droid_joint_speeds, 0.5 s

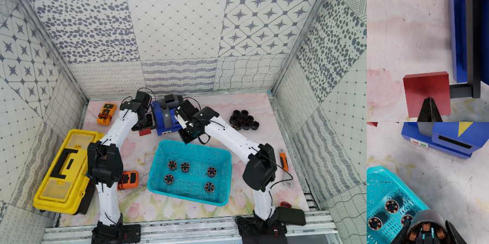R joints 40 115 110 -66 1 7, 363 -15 170, 25 20 -95, 52 -85 -4, 43. L joints -16 121 109 -61 -8 -22, 466 198 114, 29 5 -96, 13 -99 -1, 2. Camera -108 22 995, 56 -2 -83, -6 -100 -1

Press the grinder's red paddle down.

[-0.04, 0.39, 0.29, 0.11, 0.18, 0.35, 0.66, 0.00, 0.00, 0.00, 0.00, 0.00, 0.00, 0.98]
